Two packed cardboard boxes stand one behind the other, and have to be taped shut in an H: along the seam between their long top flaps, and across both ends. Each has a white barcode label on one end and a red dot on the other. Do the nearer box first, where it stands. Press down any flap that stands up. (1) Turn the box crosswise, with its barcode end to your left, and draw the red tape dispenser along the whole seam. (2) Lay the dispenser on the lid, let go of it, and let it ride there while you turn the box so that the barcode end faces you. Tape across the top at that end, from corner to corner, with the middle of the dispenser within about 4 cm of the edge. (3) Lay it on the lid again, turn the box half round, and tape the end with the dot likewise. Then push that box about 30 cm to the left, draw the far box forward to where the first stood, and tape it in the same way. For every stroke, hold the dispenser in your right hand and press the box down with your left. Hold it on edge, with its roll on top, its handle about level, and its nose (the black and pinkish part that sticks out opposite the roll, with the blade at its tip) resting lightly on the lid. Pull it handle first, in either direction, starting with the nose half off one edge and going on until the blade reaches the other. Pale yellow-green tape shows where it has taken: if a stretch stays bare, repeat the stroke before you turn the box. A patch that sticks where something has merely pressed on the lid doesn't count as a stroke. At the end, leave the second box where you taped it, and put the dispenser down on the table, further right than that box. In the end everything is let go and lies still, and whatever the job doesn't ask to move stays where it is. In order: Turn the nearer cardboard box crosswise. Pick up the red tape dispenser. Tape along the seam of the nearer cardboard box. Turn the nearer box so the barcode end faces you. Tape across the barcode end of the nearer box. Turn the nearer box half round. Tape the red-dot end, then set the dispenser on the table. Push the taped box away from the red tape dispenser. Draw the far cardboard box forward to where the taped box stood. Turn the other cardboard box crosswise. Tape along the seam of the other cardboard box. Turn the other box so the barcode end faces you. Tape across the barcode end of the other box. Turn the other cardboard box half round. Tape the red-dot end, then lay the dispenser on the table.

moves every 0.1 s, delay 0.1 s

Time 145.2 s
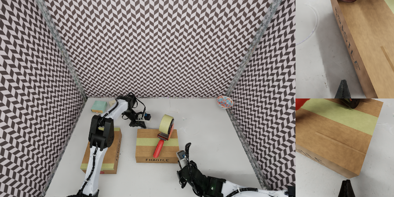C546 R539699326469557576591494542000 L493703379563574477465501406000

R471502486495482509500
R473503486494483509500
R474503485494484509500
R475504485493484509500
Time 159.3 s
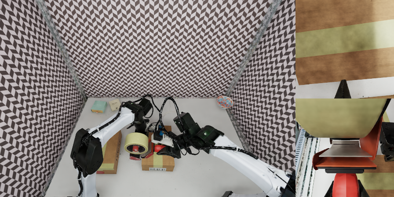C546 R508659323424565500504504600027 L496684353528596499484504401000

R493550508503502501490 L494531495497500504500
R495551504501502499490 L492532494496500506500
R499542502500502498490 L492528494495500505500
R502534501500503497490 L493525494495500505500
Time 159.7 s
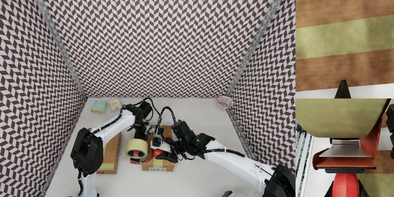C546 R508675323425566499504506600027 L495690352526597498484502401000

R506527500499503495490 L494520494496500504500
R509526499498504493490 L495517494496500504500
R509521498498503493490 L495514495497500503500
R508519497499502494490 L496513496497500503500
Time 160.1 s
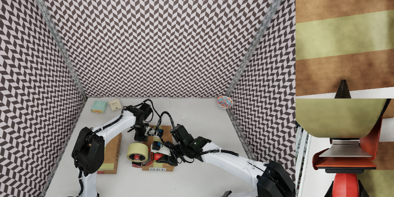C546 R509682323427568498505508600027 L494692351524597496484500401000

R513519495498501494490 L496513495497500503500
R518520493498500493490 L496513495497500503500
R527519491498499494490 L496512496497500503500
R534519487497497494490 L497511496497500502500
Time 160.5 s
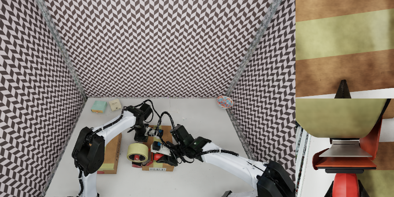C546 R509682323427568498504507600027 L494693351524597496484500401000

R543515486497497495490 L497510496497500502500
R547511485497497496490 L497510496497500502500
R549509483497496496490 L497510496497500502500
R548508481496495496490 L497510496497500502500
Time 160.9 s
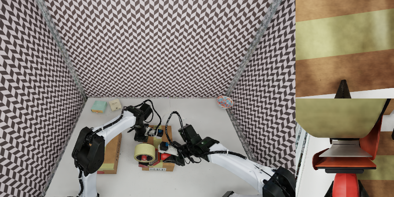C546 R519682323427568499503504600027 L494693351524597496484500401000

R546508479496494497490 L497510496497500502500
R544509476495494498490 L497510496497500502500
R544509474494493499490 L497510496497500502500
R542508472493493499490 L497510496497500502500
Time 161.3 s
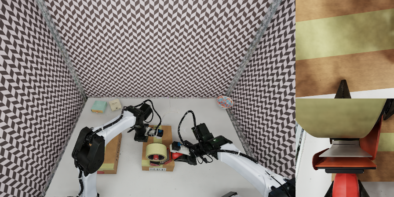C546 R534682325429570503504500600027 L494693351524597496484500401000

R541507471493492500490 L497510496497500502500
R540505469493492500490 L496510496497500502500
R540503470492492500490 L496510496497500502500
R539502470492493500490 L496510496497500503500
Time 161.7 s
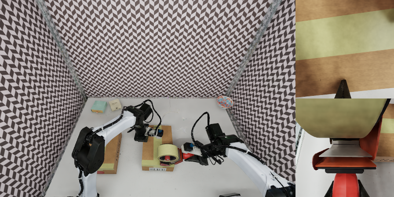C546 R545682325428569504502497600027 L494693351524597496484500401000

R537502472490494500490 L496510496497500503500
R535501473489495501490 L497510496497500502500
R528497475487497503490 L497510497498500502500
R523495476485499504490 L496510497497500502500
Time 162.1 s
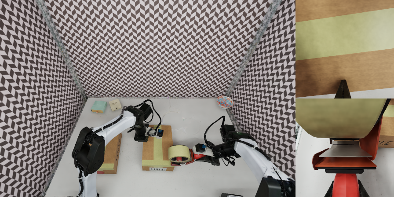C546 R559683325429570506502494600027 L494693351524597496484500401000

R509484477484502507490 L495509494496500503500
R498473478484504511490 L494508492495500504500
R479461479484504519490 L497496493496500502500
R465454481483503527490 L499484494497500500500
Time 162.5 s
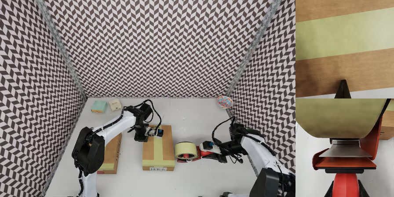C546 R566680328430571509504491600027 L494693351524597496484501401000

R446454487483494528490 L506469504502497492500
R434456494483486526490 L514455517508495483500
R425469500481478519490 L505453533516487471500
R427481503480475512490 L492451544522480461500
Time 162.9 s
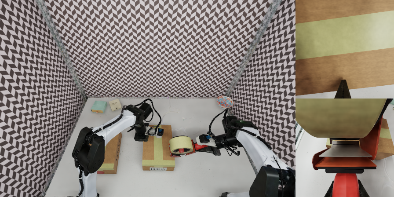C546 R553670333421561501491487599027 L495691352527596496486500401000

R431493505479476506490 L477470545519473459500
R434499505480477503490 L475489545515470460500
R441503501480481501490 L493512534508475467500
R448505498480483499490 L505526522502479474500
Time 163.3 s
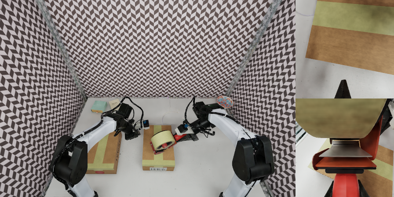C546 R530670344422559476462486591027 L483693360551584517519509402000

R464503491481488499490 L512516511501489483500
R478501487481493498490 L510510504499496490500
R494498478480497497490 L508497505501499493500
R502495474480499497490 L507490506503500494500
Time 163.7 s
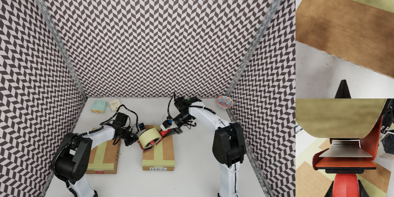C546 R515673351426558466449485585027 L483705360557580520533501406000

R505495473480500497490 L507488506503501494500
R506495473480500497490 L506488506503501495500
R506495473480501497490 L506488505503501495500
R505496474481501497490 L506488505503501495500
